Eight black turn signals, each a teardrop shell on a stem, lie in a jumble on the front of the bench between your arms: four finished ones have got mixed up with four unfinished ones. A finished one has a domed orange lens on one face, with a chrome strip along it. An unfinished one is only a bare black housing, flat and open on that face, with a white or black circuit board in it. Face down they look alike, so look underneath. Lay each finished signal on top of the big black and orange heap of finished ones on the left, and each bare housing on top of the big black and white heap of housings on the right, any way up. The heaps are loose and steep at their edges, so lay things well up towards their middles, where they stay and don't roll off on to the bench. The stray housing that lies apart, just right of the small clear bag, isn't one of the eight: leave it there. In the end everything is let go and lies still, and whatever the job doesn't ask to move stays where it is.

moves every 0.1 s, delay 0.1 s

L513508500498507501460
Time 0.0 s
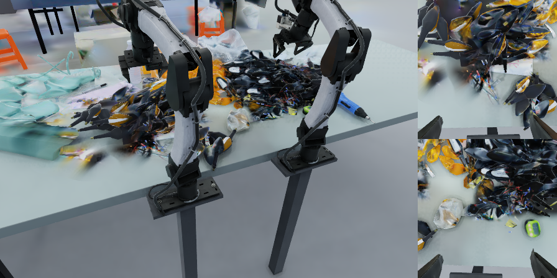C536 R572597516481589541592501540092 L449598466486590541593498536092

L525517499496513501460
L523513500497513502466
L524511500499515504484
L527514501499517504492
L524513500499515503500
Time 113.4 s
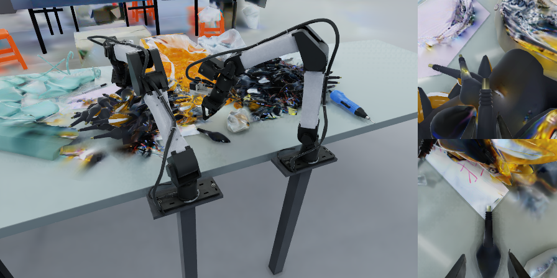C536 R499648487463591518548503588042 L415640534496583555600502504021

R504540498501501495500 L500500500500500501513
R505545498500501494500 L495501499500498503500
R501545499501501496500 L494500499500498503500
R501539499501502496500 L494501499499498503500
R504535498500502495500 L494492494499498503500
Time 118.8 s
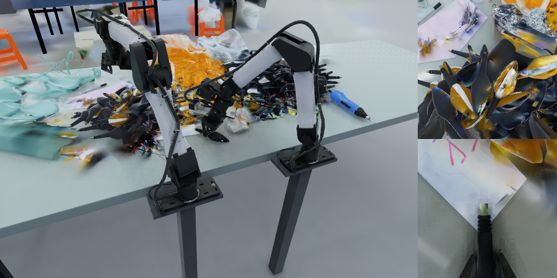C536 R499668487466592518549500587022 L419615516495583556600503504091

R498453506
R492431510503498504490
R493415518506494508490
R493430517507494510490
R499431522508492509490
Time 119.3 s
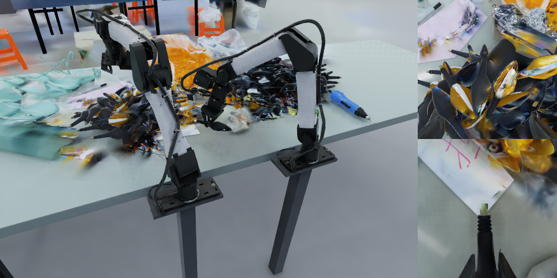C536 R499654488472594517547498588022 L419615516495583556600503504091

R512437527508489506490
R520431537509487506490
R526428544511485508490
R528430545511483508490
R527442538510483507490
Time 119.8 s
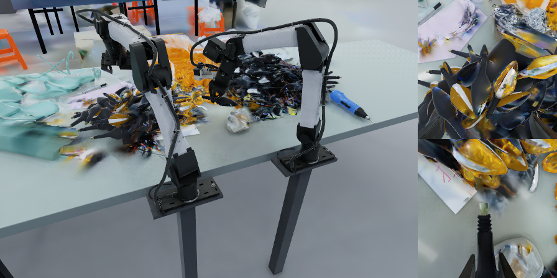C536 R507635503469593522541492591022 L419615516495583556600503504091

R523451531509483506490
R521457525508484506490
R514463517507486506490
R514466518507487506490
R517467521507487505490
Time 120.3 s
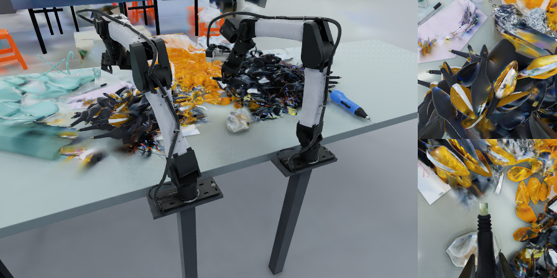C536 R517624517465590524529486595022 L419615516495583556600503504091

R521467527508488505490
R516474521506489504490
R515481520505488503490
R516483523505488503490
R521481530506488503490
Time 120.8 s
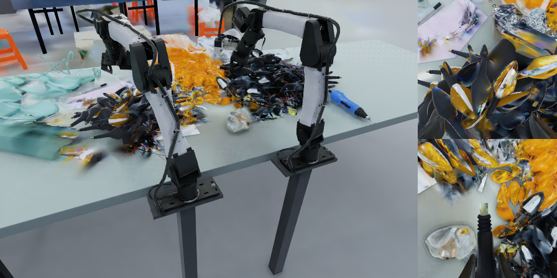C536 R525617528462588527522481596022 L419615516495583556600503504091

R516482521506489504490
R515484521506488504490
R516485524506488504490
R520485531507488503490
R515487522506490503490
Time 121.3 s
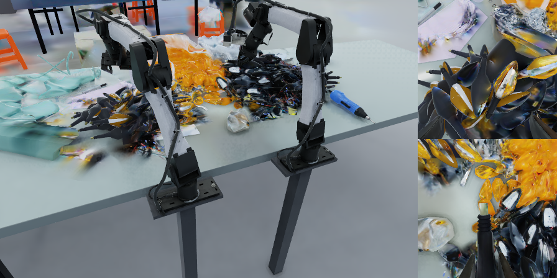C536 R534615541459587528515476596022 L419615516495583556600503504091

R514488521507489503490
R516488523507488504490
R521489530508488504490
R517491522506490503490
R514493521506489503490
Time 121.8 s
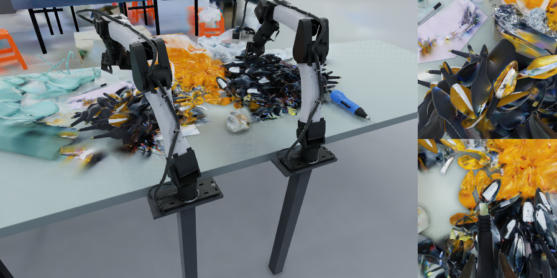C536 R543616554457585530508470595022 L419615516495583556600503504091

R515494523507489503490
R519495529508489504490
R516495521507490503490
R513498519507490503490
R510498516507490503490
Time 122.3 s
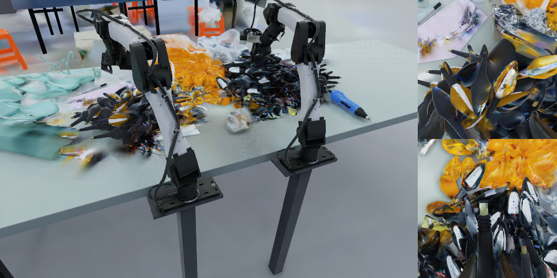C536 R550619566456584531500466594022 L419615516495583556600503504091

R510499517507491504490
R511499516506492504490
R508496514506493504490
R505493511506494504490
R503492507506495504490
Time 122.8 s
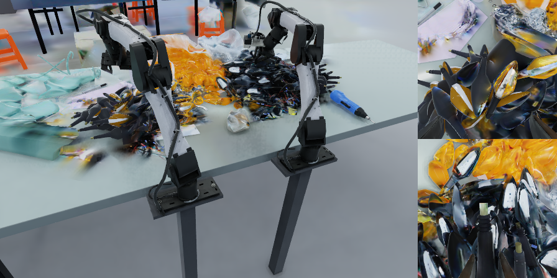C536 R555625572454583530494463593022 L419615516495583556600503504091

R503492507505496504490
R503493505504496504490
R503496505503497503490
R503495506503497503490
R503492506504497504490
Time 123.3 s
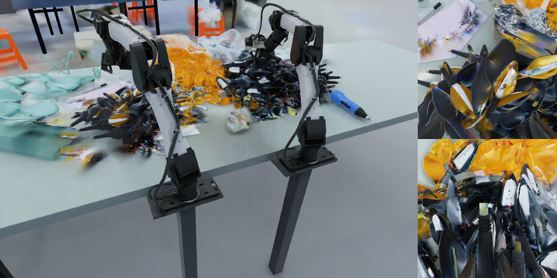C536 R556627575453583530493462592022 L419615516495583556600503504091

R502489504504497504490
R502488502504498504490
R500487501504498504490
R500488501503498504490
R500488499503498504490
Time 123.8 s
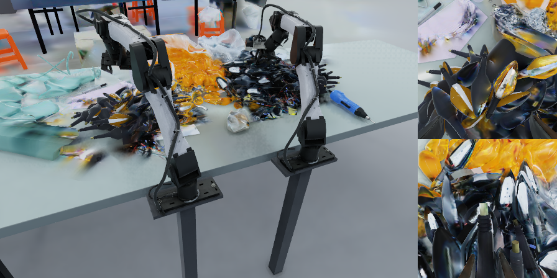C536 R557628576453583531492461592022 L419615516495583556600503504091

R500488499503498504490
R500488499502498504490
R500489498502498504490
R500488499502498504490
R500489499502498504490
R500489499502498504490
R500489499502498503490
R500489499502498503490
R500488499502498504490
R500488498502498504490
R500488498502498503490
R500488498502498503490
R501488498502498503490
R500488498502498504490
R501488499502498503490
R500488498502498503490
R500488499502498504490
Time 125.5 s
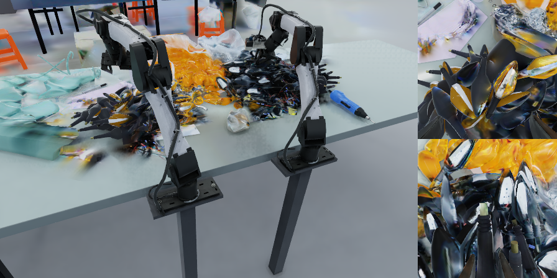C536 R557628576453582532492461592022 L419615516495583556600503504091

R501489498502498504490
R500489498502498503490
R501489498502498503490
R501492498502498503490
R500495498502498503490
R501497498502498503490
R501500496501498503490
R501500496501498503490
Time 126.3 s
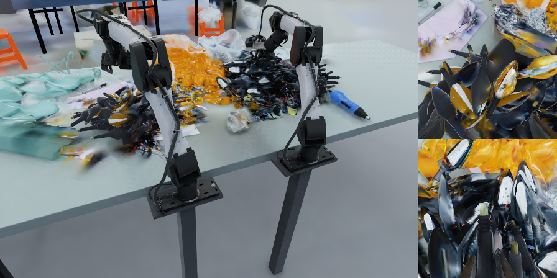C536 R557628577453582532492460591022 L419615516495583556600503504091

R501501494501498503490
R500500500500500500490
R500500500
hold
R502499500
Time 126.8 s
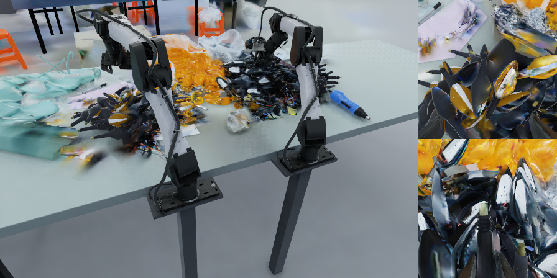C536 R557630579453581534492458590022 L419615516495583556600503504091

R502499500
R502499500501500501514
R502499500501500501514
R501499500500500501512
R501497504
R501497505
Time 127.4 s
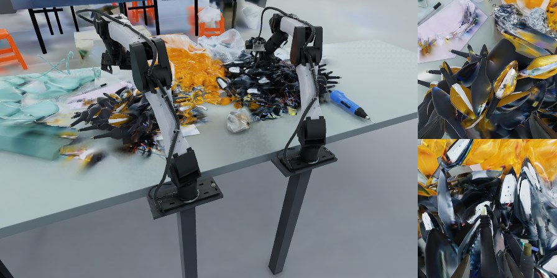C536 R557630577453582532492460591034 L419615516495583556600503504091

R501497505
R501497505
R501497505503500501500
R506486501
R510476498
R517458491503500501540
R523445484503500502540
R529444476505499502536
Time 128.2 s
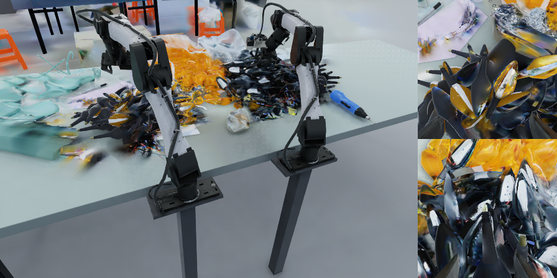C536 R559625575454583530492462592065 L419615516495583556600503504091

R530446469506498502518
R522452467506497502508
R513454470508497503500
R506463474506496504500
R504474478504497504500
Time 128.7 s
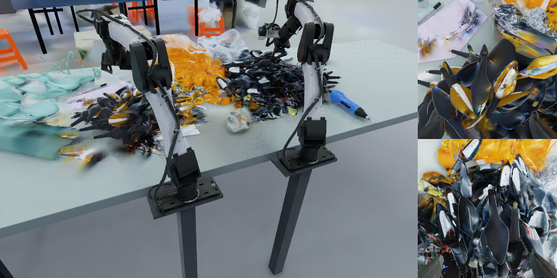C536 R569612567456583533494460592091 L419615516495583556600503504091

R504479481503497504500
R504479482503497503500
R504476482504497503500
R504475481504497503500
R503474481504498504500
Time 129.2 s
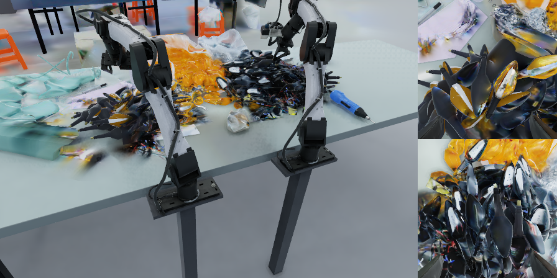C536 R571611564455584532493461592091 L419615516495583556600503504091

R502476483504498504500
R500479485504498504500
R500481486503498503500
R499482487503498503500
R499481488504498503500
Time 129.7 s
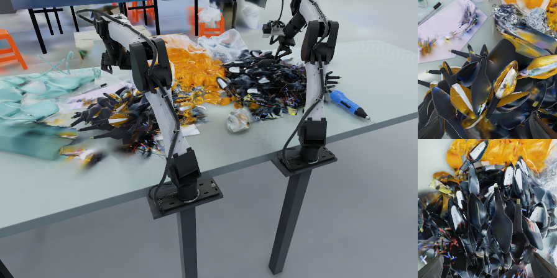C536 R572609562455583532493461592091 L419615516495583556600503504091

R499481488504498503500
R500481488504498503500
R499481488504498503500
R499481488504498503500
R499481488504498503500
R499481489504498503500
R500481489504498503500
R500482490504498503500
R500486491503498503500
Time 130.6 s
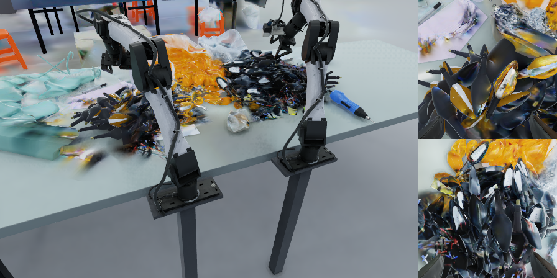C536 R572608561454583533493460591091 L419615516495583556600503504091

R499488492502498503500
R499488492502498502500
R499488492502499502500
R500488493503499502500
R500488493503499502500
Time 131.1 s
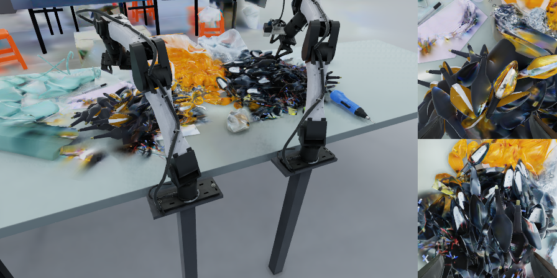C536 R572608561454583532492460591091 L419615516495583556600503504091

R499488493503499502500
R499487494503499502500
R500486495503499502500
R500486495503499502500
R499486495504499502500
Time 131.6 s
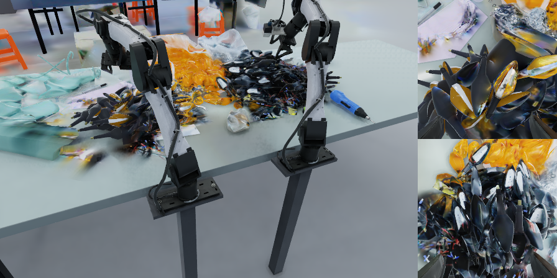C536 R572608561454583532492461592091 L419615516495583556600503504091

R500486495504499502500
R500486495503499502500
R499486495503499502500
R499486495504499502500
R500486495504499502500
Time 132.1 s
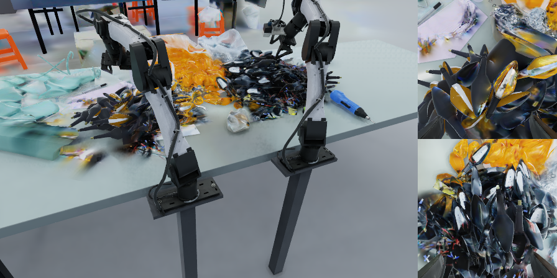C536 R572608561454583532492461592091 L419615515495583556600503504091

R500486495503499502500
R499486495503499502500
R499486495504499502500
R500486495504499502500
R500486495503499502500
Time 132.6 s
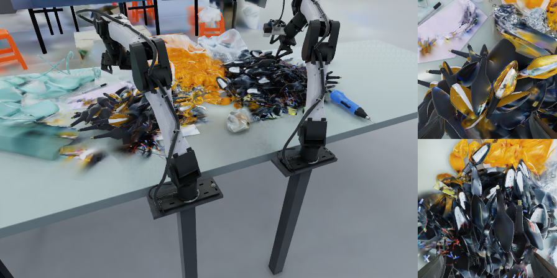C536 R572608561454583532492461592091 L419615515495583556600503504091

R499486495503499502500
R499486495504499502500
done
